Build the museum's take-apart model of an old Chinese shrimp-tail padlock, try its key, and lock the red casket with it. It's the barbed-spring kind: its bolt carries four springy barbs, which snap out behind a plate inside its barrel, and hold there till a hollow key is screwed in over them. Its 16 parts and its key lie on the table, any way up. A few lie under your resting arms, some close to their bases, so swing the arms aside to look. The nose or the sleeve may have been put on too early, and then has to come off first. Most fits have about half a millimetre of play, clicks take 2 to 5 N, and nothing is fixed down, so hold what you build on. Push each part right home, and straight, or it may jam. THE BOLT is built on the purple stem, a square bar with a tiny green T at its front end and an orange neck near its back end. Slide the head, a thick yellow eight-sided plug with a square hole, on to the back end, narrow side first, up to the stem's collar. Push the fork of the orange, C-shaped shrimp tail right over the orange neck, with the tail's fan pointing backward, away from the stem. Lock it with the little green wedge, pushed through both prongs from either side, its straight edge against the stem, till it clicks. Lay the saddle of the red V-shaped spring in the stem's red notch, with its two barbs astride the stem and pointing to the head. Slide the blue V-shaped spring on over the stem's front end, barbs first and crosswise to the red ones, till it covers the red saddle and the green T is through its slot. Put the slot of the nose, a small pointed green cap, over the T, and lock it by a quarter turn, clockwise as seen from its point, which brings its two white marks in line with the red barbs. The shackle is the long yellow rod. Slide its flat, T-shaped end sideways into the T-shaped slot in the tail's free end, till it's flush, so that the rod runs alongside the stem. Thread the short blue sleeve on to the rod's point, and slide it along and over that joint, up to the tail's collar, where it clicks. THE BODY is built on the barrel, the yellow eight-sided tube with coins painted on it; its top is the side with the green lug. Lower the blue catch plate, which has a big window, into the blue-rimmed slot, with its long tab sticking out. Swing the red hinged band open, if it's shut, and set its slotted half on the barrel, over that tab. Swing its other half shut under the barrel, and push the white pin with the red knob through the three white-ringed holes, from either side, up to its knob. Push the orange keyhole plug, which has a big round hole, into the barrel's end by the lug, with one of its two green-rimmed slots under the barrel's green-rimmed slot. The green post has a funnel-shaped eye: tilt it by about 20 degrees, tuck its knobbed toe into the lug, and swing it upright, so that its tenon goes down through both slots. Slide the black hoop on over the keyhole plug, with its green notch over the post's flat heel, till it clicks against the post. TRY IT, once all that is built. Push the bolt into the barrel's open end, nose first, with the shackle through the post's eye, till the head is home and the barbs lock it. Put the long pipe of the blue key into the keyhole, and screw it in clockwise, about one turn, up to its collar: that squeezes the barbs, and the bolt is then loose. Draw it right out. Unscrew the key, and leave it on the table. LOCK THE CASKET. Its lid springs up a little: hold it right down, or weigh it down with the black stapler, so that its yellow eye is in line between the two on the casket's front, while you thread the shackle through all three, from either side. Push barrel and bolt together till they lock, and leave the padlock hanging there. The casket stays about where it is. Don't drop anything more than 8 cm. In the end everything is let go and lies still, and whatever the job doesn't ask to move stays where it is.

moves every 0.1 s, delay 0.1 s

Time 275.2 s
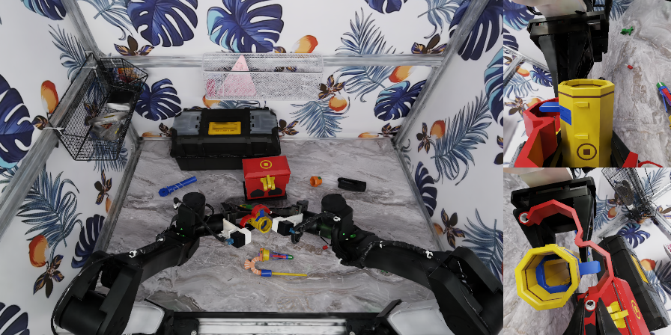C551 R511675353412522542515428568012 L501680350595520526499581441041

R500491500503500502490
R500495500
hold
hold
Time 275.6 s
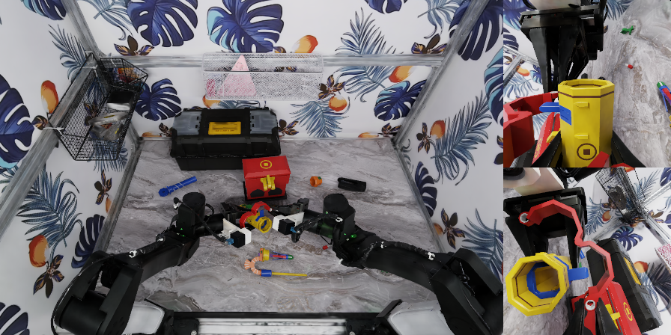C551 R511672353412518543517426565012 L501680350594520526499581441041

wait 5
R501502498
R501503497500501499490
R502505496499502499490
R502505495
R503506496499503499490
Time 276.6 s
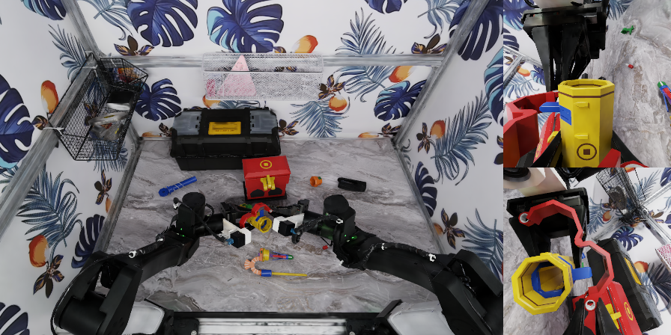C551 R511673352412518543517426565012 L501680350594520526499581442041

R503505496499504500490
R503505497500504500490
R503504497500504500490
R502501500500503501490
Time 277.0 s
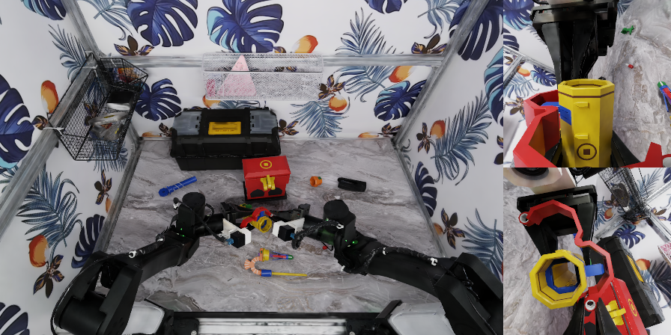C551 R511675350413520545517426566012 L501680350594520526499581442041

R501498501
R501497501
R501498501
R500498501
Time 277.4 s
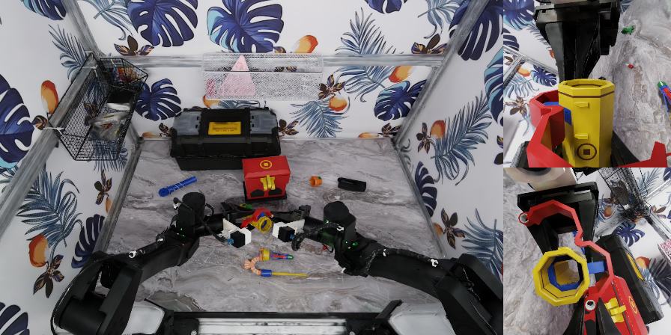C551 R512675350414520546518426565012 L501680350594520526499581442041

hold
hold
hold
hold
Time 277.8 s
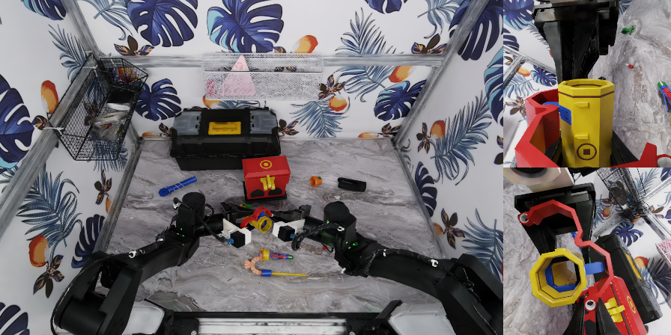C551 R512675350414519547519426565012 L501680350594520526499581442041

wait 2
R500502499
R500503499
R500503499
R500503499500500501490
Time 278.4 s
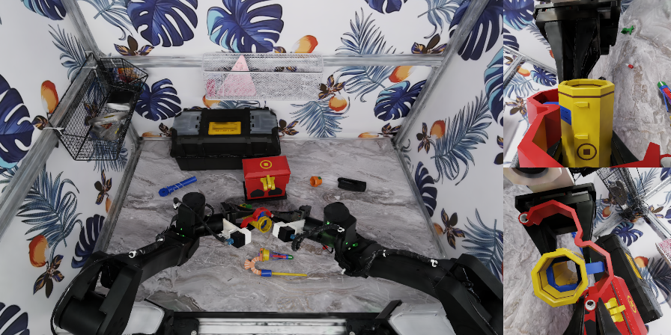C551 R512675350414519547519427565012 L501680350594520526499581441041

R500503499
R500504499
R499504500
R499504500
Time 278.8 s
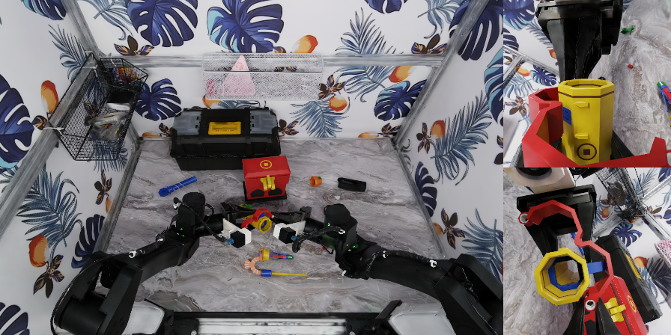C551 R512675350414517547521426565012 L501680350594520526499581441041

R499504500
R499505501
R500505501
R500505501
R500505501
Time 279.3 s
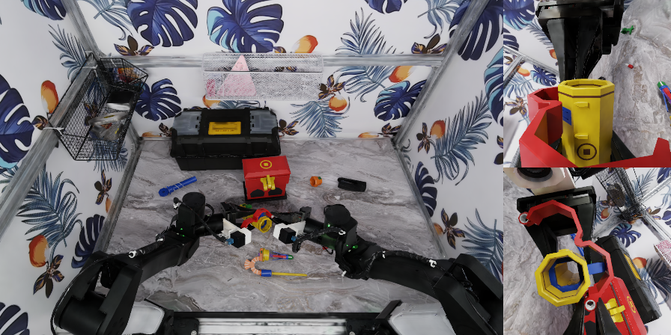C551 R512675349413517547521426564012 L501680350594520526499581441041

R500505501
R500504500
R500503500
R500502500
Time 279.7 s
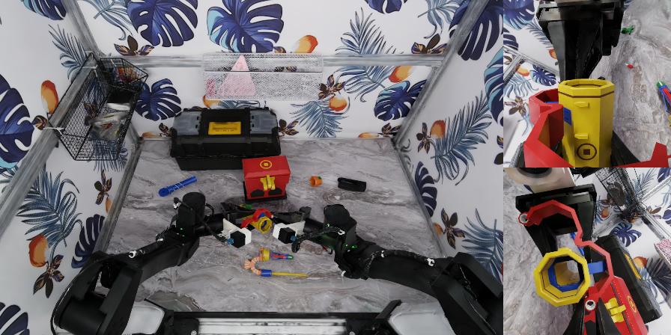C551 R512676350414517547521426564012 L501680350594520526499581441041

R500502500
hold
hold
hold
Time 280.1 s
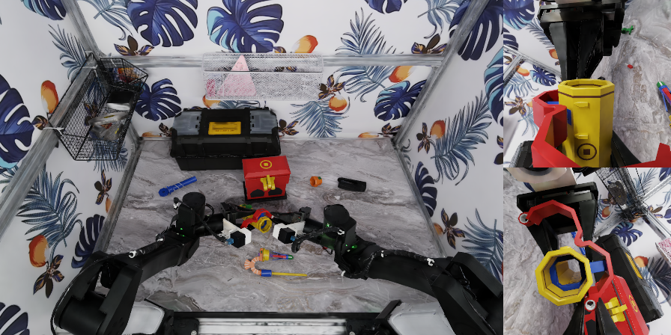C551 R512676350414518547520427565012 L501680350594520526499581441041

hold
hold
hold
R500499500
R501500501
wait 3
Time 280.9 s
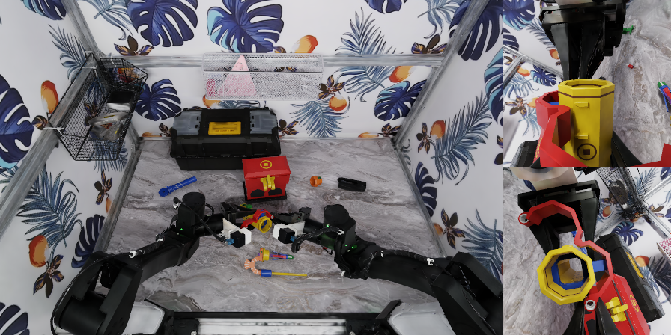C551 R512677350414518547520427565012 L501680350594520526499581441041

hold
R500500499
R498501496
R498502496
R499503496
R499502496
R499502497
R499501497
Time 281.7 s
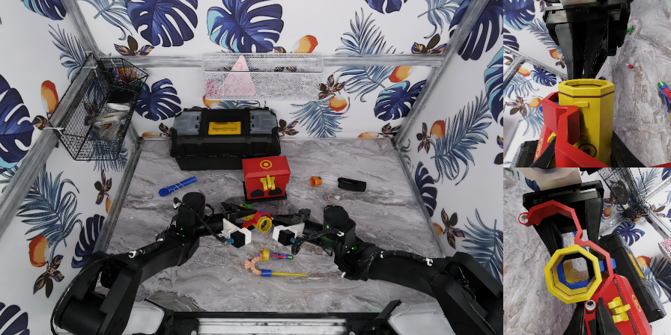C551 R512677349414518547520427565012 L501680350594520526499581441041

R499501498
R499501498
hold
hold
hold
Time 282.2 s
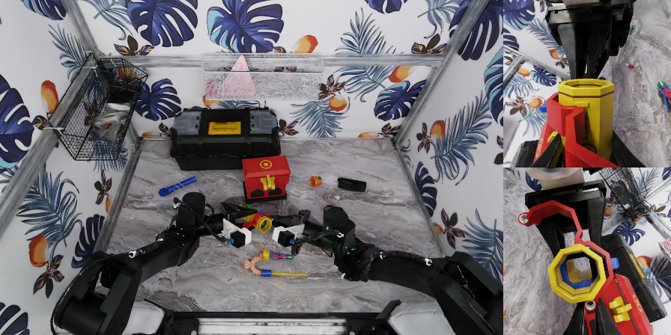C551 R512678348414518547520427565012 L501680350594520526499581441041

hold
hold
hold
hold
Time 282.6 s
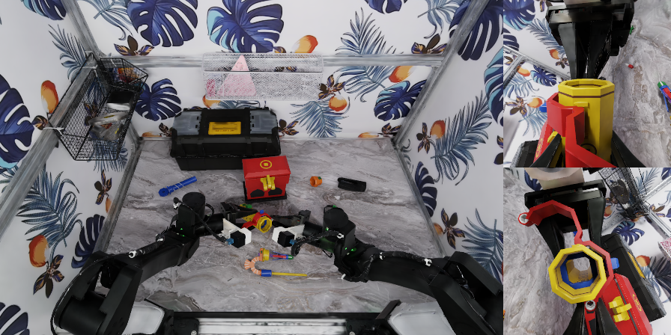C551 R512678348414518548520427565012 L501680350594520526499581441041

R500500499
R500501499
R500502498
R501503498
R501503498
R501503498
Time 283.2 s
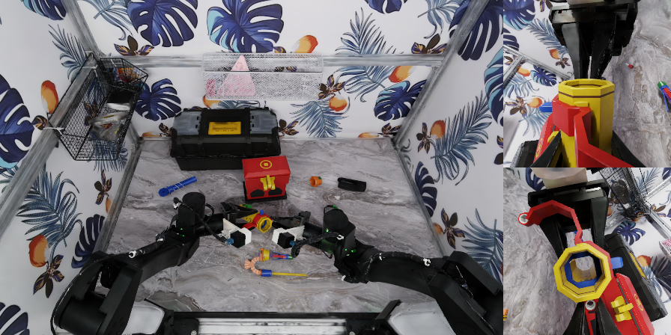C551 R512679348414518547520427565012 L501680350594520526499581441041

R500502499
R500502499
R500502499
R500502499
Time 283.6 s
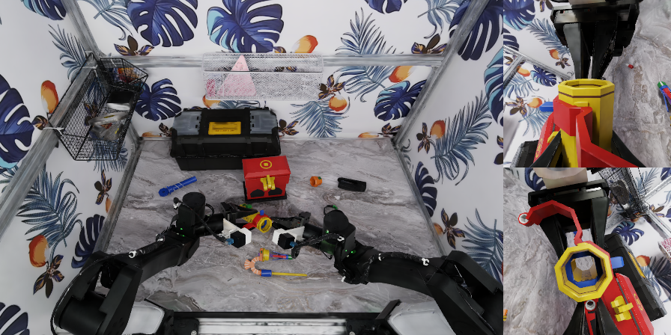C551 R512679348414517548521426564012 L501680350594520526499581441041

R500502499
R500502499
R500502499
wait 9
R500501499500500500514
R500500500500500500512
R500500500500500500510
R500497502
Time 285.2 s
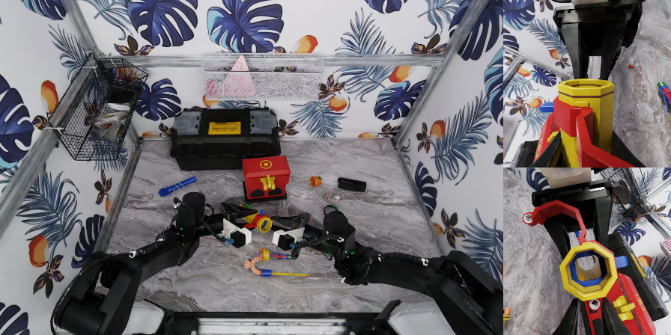C551 R512680347414518547520427565023 L501680350594520526499581441041

R500497502
R500497502
R500497502
R500497502
R500497502
R500497502
R500497502
R500497502
R500497502
R500497502
R500497502
R500497502
R500498501
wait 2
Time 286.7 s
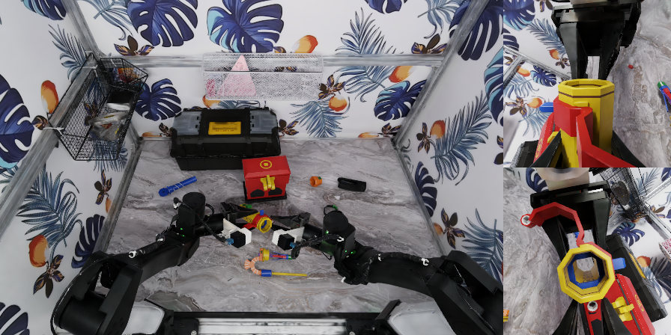C551 R511679347414517547521426565023 L501680350594520526499581441041

hold
R515508489492499498532
R529516478485498496532
R531520477475499497517
R526526480466500496500
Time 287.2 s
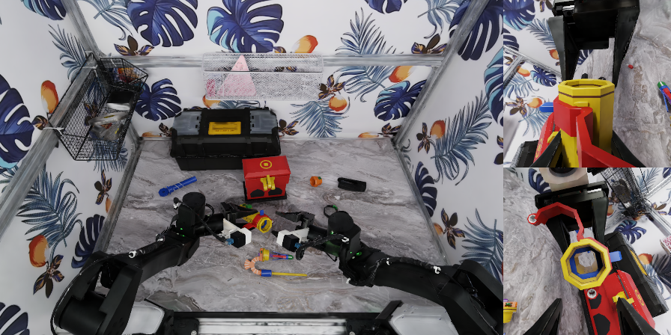C551 R516678345414520547521429568055 L501680350594520526499581441041

R515533486458501496500
R510533490453503496500
R507524491452505497500
R506522490452506497500
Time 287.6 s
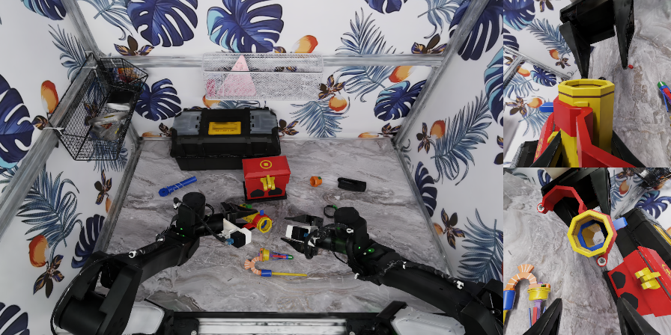C551 R521683343416536540522456587055 L501680350594520526499581441041

R508522487450507497500
R510522483450508497500
R512518481450509497500
R512513478450510497500
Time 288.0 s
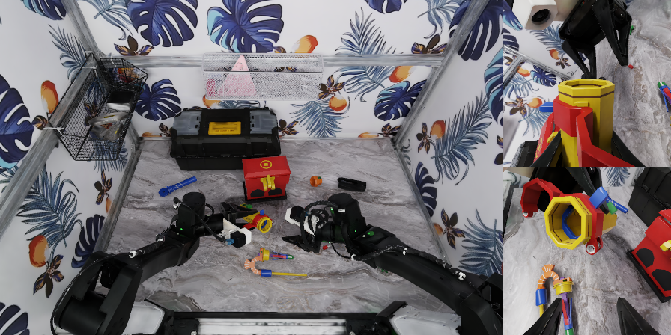C551 R523686343419552529530494595055 L501680350594520526499581441041

R512509476450511497500
R512506474451512497500
R513503472451513496500
R513500471451514496500
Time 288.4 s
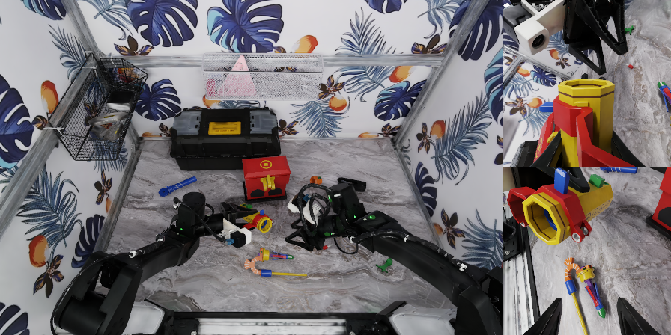C551 R525686340423562514542532585055 L501680350594520526499581441041

R514495471451514496500 L512496488510508499490
R514493470451515496500 L525492476521517499490
R513489469451515496500 L535493461529524497490
R512486468452515496500 L542497448531530496490
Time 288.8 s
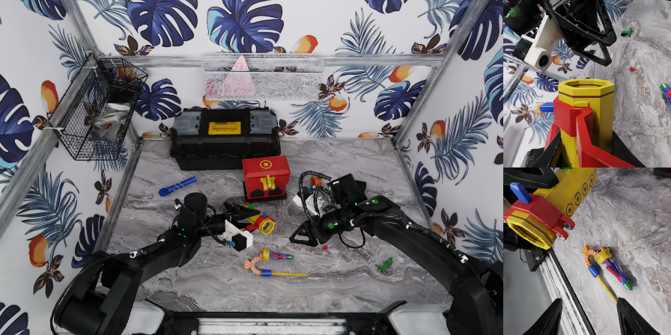C551 R529683336426568499555560558055 L505678347596517521496586450041

R510484472455516496500 L538502442530530495490
R508482476458516497500 L534505439528530494490
R503484482464515498500 L527505441526527493490
R499486488469515499500 L522506444523525493490
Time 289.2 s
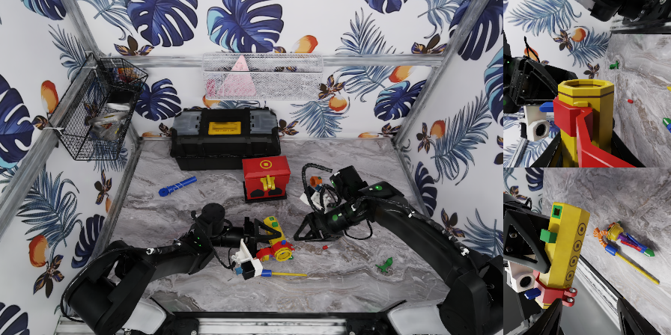C551 R531677332427567487564573524055 L517678329599510494489597477041

R490499483476509499500 L516508450518521494490
R484509477481504499500 L512511455513518495490
R486511479486500500500 L506511470508512497490
R491509483490499500500 L502509482505507499490
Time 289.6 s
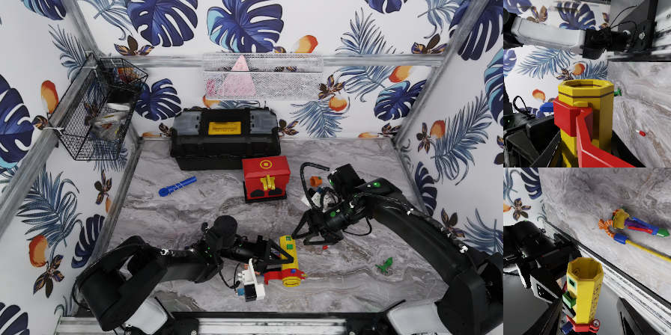C551 R529676329427566481566575503055 L523679315596507475492600496041

R497504491493500501500 L500505492503503499490
R498504492495500501500 L499505494
R499504492495499501500 L499506495
R499504491495499501500 L499507495
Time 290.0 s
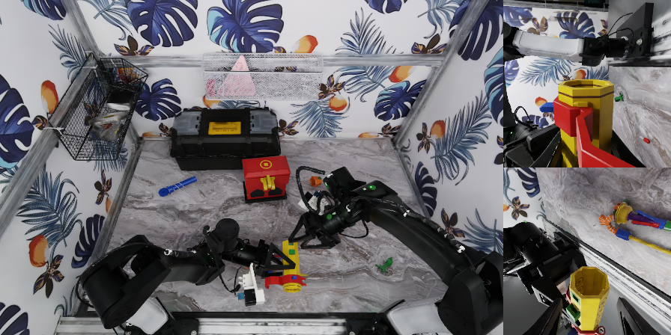C551 R528677328427565480567575500055 L524679313596506472493600500041

R499503492496499501500 L499507496
R499502494497499501500 L500505497
R500501496 L500502498
hold
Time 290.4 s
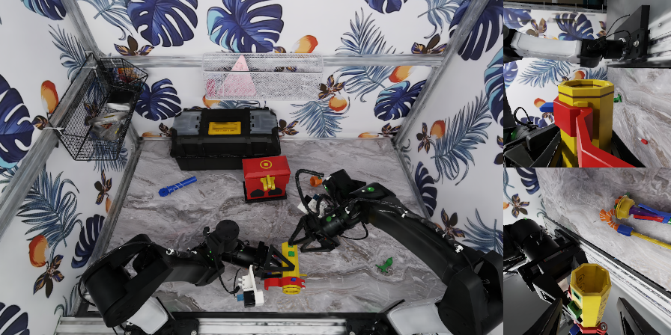C551 R527678326426564477566575498055 L523681312596507471493600500041

hold
hold
hold
R498504498
R495507496500500502500
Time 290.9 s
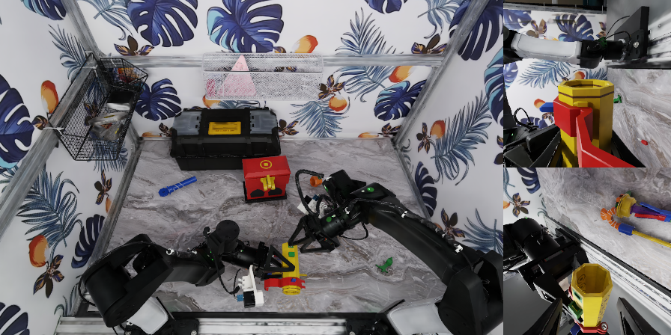C551 R527678326426563477566575498055 L523681312595507471493600500041

R492508496
R490505499
R490500502503501502500
R490500503503501502500
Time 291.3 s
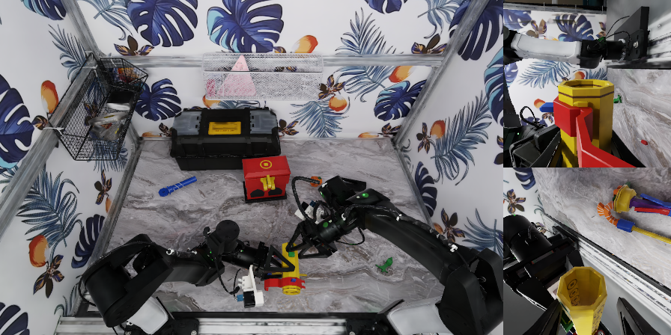C551 R526682324427563474566575496055 L523681311595507471493600500041

R491501503503501502500
R492502502503501501500
R493501502
R495500502
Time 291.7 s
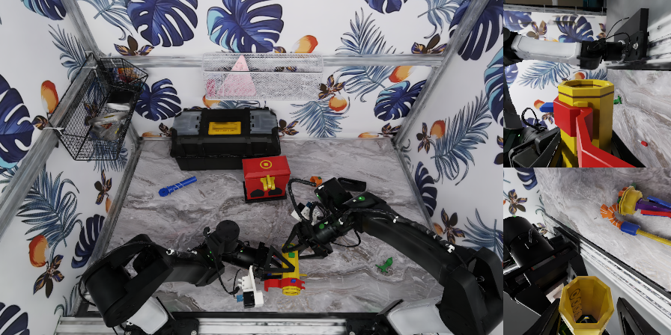C551 R523683323426562475565576497055 L523681311595507470493600500041

R498499503
R499499504502502500500
R499498504503502500500
R500498504503502500500
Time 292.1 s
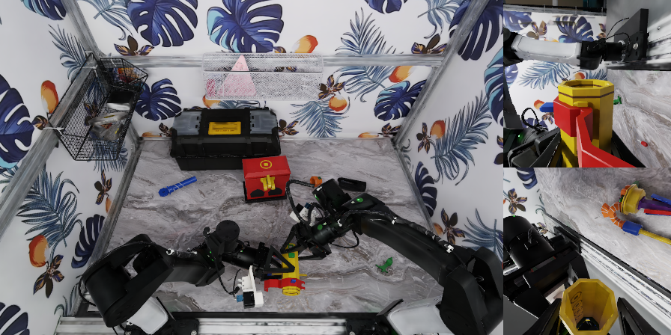C551 R522683323426562475565576497055 L523681311595507470493600500041

R500498504
R500499503
R500500502
hold
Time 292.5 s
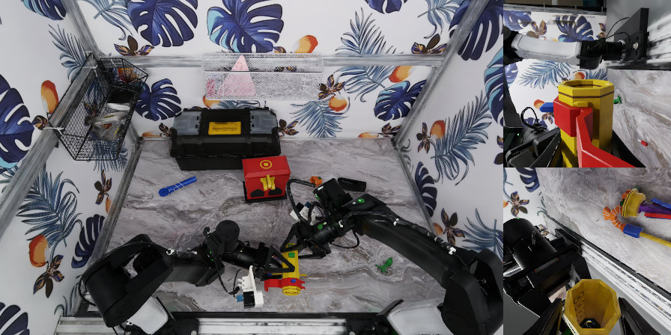C551 R522683324425562477564577497055 L523681311595507470493600500041

hold
hold
hold
hold
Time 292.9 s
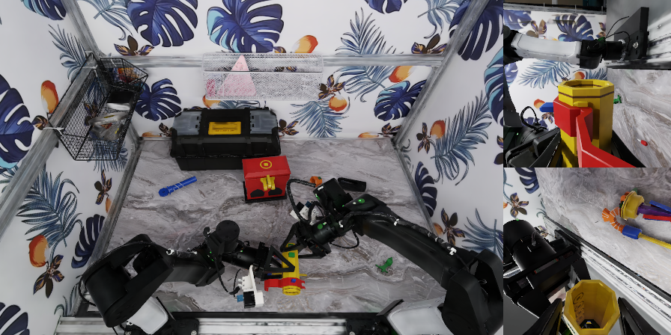C551 R522683324425563477565576498055 L523681311595507471493600500041

R500500500500499500460
R500500500500499500460
R500499499500499501460
R500500500499499501460
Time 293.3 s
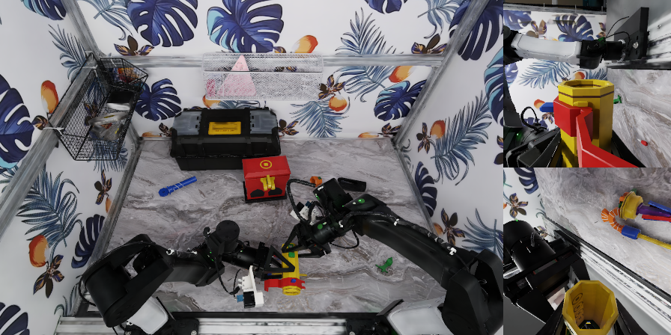C551 R522683324426563478565576498041 L523681311595507471493600500041

R500500499500499501460
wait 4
L500500500500500500514
L500500500500500500512
L500500500500500500512
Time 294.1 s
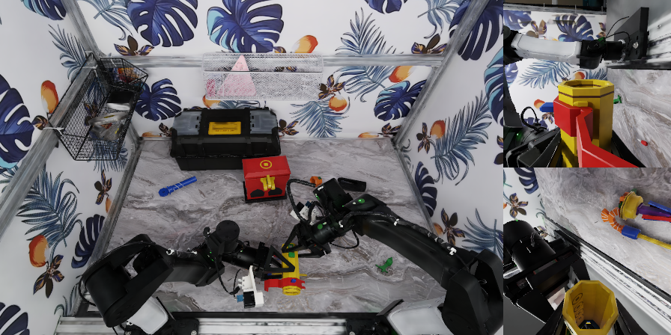C551 R522683324426563478565576498041 L523681311595507471493600500047

hold
hold
hold
hold
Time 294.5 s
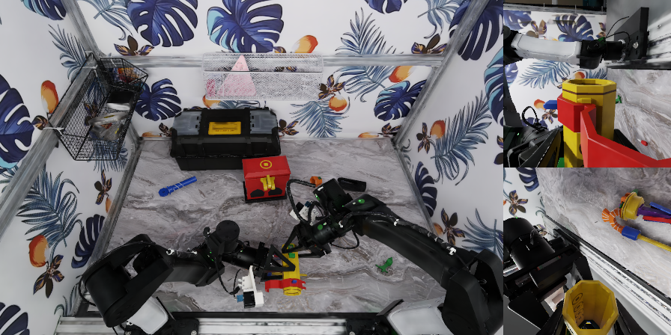C551 R522683324426563477564576500041 L523681311595507471493600500052

hold
hold
hold
hold
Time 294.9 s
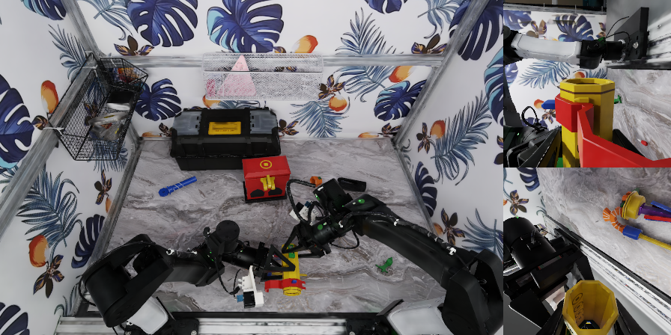C551 R522683324425562477564577500041 L523681311595507471493600500052

hold
hold
R521513499497505489490 L484498515499493501500
R543525497494510479490 L468497529497486503500
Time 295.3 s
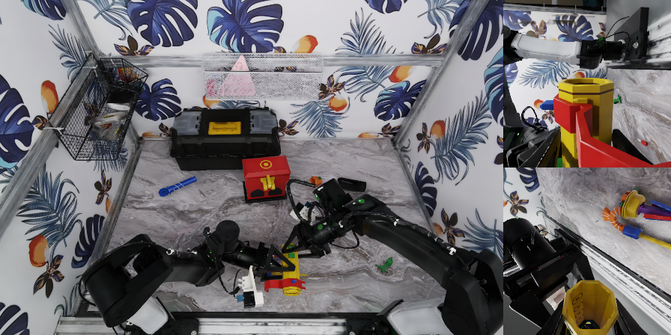C551 R522683323425562477565576498041 L523681312595507471493600500052

R564534493491514471490 L483476519497479499500
R577535489491515467490 L508457498497478495500
R579531487491517467490 L524458490490475494500
R578527487491519468490 L521468505481467496500
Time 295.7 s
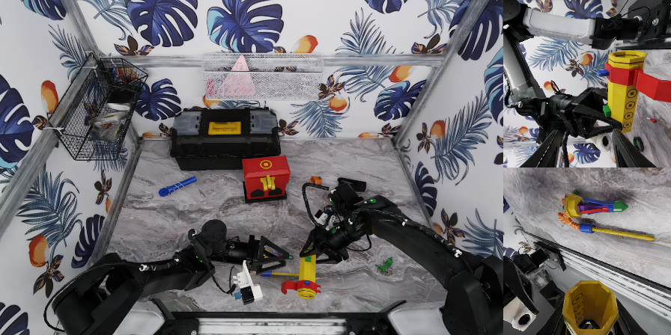C551 R539692323438576480578559478041 L521670314599502487498600500052

R555517514497527480490 L508490533473458500500
R533507541504534492490 L499503549469454501500
R504492561512531504490 L488514559469451501500
R485481571517527512490 L480519561470450501500
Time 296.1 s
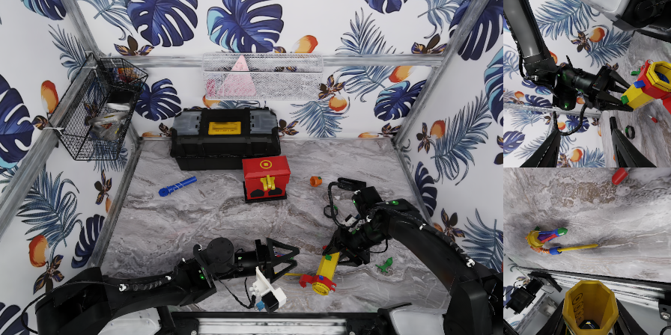C551 R554696327446584493576545453041 L525667317598503519502598478052

R472468571519520518490 L471520558474449499500
R466459571519517522490 L465518553477449497500
R464452564518512523490 L463513544483454495500
R463448558518509523490 L463508537487458493500
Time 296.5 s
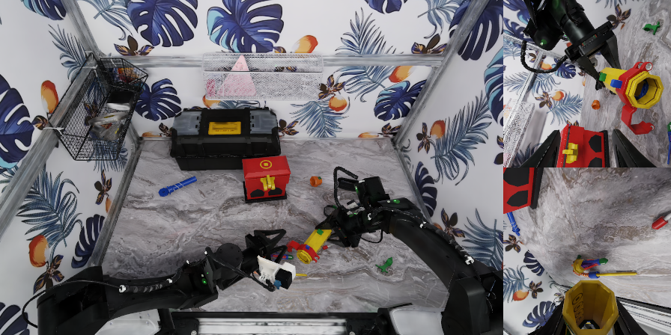C551 R548691345435575516557561445041 L518674332579515559515589457052

R468451546516505519490 L479507535492469495500
R473456538514503516490 L494508535495479497500
R482467527511501511490 L501504527497488498500
R489476520509501507490 L500496516500493497500
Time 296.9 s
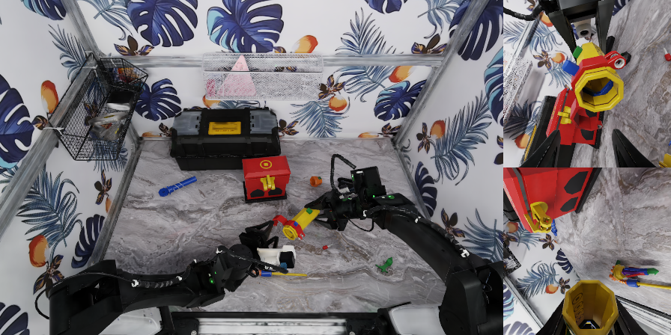C551 R540682355425561526542574448041 L514680341560522577527585455052

R493481514508501504490 L499487508502496495500
R495484512508500502490 L501486505502497495500
R496485512508500501490 L501486504502498495500
R496485511508500501490 L501487504502498495500
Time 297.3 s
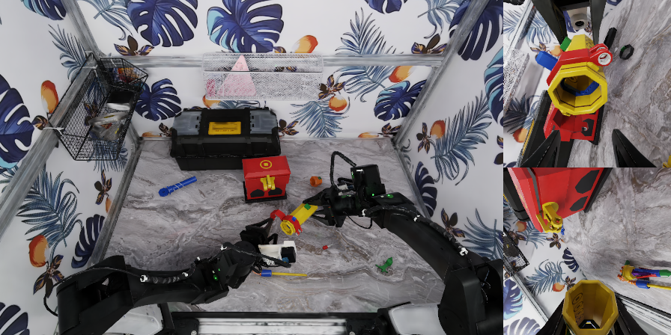C551 R538680357423558527538576448041 L513681343557523579529584455052

R497487510507500501490 L501489503502499496500
R498492507505500500490 L500492502502499497500
R500496504 L500494501
R500499502 L500497501
